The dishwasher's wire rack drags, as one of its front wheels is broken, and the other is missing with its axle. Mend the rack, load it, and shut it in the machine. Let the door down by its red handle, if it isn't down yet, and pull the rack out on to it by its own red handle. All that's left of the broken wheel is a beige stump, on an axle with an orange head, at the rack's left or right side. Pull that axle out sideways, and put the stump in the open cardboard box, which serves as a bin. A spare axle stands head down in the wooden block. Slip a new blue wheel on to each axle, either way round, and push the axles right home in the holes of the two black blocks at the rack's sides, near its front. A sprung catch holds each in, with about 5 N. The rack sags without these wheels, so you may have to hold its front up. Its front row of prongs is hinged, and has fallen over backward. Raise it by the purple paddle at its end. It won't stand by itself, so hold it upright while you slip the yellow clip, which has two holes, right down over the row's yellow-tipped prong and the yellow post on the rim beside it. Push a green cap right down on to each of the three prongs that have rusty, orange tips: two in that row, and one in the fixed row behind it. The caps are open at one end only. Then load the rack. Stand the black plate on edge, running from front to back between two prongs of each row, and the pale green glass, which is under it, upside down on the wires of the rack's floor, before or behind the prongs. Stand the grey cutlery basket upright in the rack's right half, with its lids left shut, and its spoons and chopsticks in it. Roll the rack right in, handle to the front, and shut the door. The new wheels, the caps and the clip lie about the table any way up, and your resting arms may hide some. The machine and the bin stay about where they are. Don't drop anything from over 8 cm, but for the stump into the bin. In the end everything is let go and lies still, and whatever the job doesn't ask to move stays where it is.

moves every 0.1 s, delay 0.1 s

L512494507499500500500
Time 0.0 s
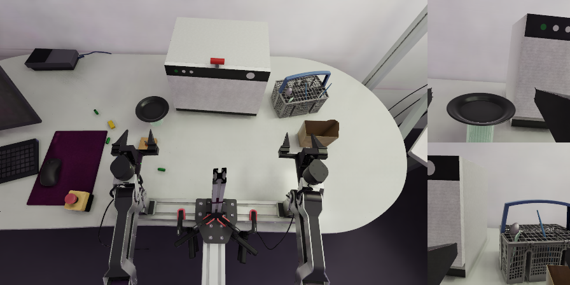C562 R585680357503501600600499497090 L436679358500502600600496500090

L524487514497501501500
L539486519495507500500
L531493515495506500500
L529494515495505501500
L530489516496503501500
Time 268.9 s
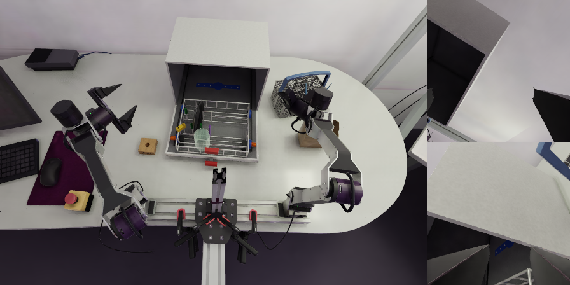C562 R571676398458533585548587490035 L432646374553510584464413533087

R534507514502507512500 L498504501
R533507514502507511500 L498504501
R532508514502507511500 L499504501
R533507515503507511500 L499504500
R532507514502507510500 L499504500
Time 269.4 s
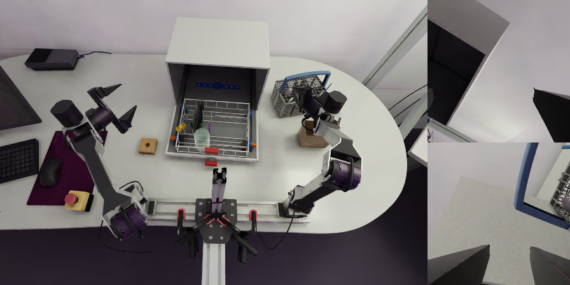C562 R586676405464520591529595491035 L432646374553510584464413533087

R532507514502506511500 L498504501
R532504515503506511500 L498504501
R532505514503506510500 L499504501
R519506509501504506500 L499504500
R515505507501503505500 L499504500
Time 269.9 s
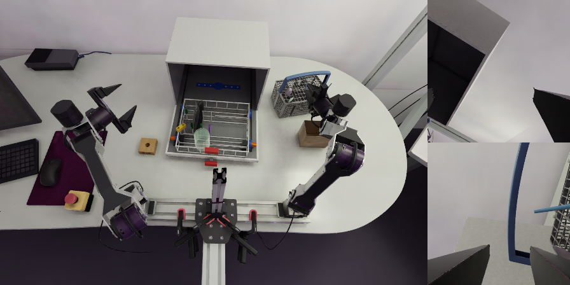C562 R601677412471509595511599494035 L432646374553510584464413533087

R515503507501503506500 L498504501
R516503508501503505500 L498504501
R514504506501502504500 L499504501
R511503505501502503500 L499504500
R509504504500502503500 L499504500
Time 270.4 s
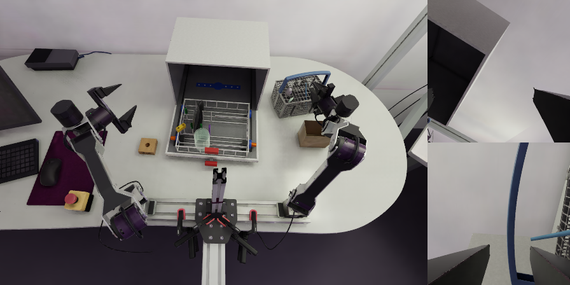C562 R607677415475504597503600496035 L432646374553510584464413533087

R508503504500501503500 L498504501
R508502504500502503500 L498505501
R508502504501502503500 L499504501
R506503503 L499504500
R504504501 L499504500
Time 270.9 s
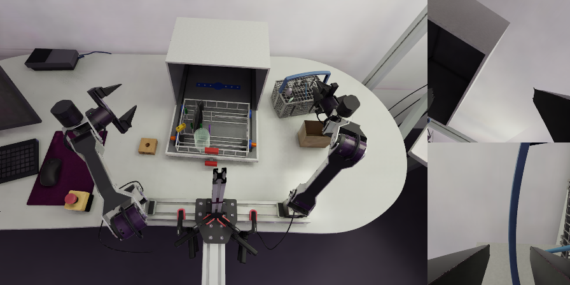C562 R610677417478501598499600498035 L432646374553510584464413533087

R502503500 L498504501
R501502500 L498504501
R501502500 L499504501
L499504500
L499504500
R501502500 L498504501
L498504501
L499504501
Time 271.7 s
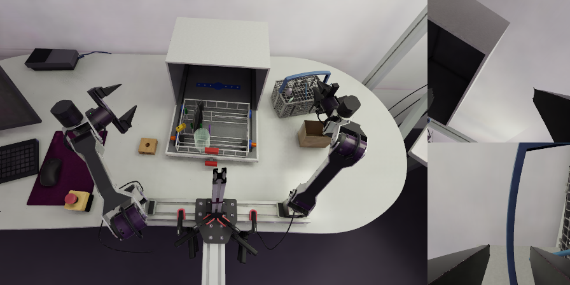C562 R611677417479501598498600498035 L432646374553510584464413533087

L499504500
L499504500
L498504501
L498504501
R496501512 L499504501
R493501525 L499504500
R494501520 L499504500
R493501519 L498504501
R495501519 L498504501
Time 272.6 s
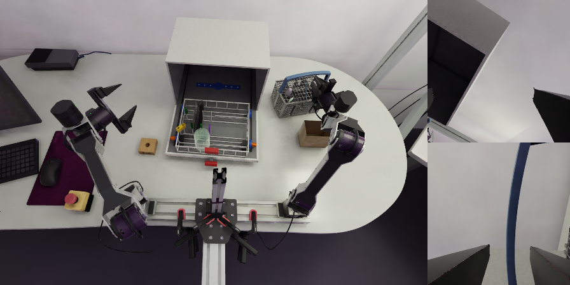C562 R610677423478501598498600498035 L432646374553510584464413533087

R495501519 L499504501
R494501516 L499504500
R495501513 L499504500
R497501511 L498504501
R497501509 L498504501
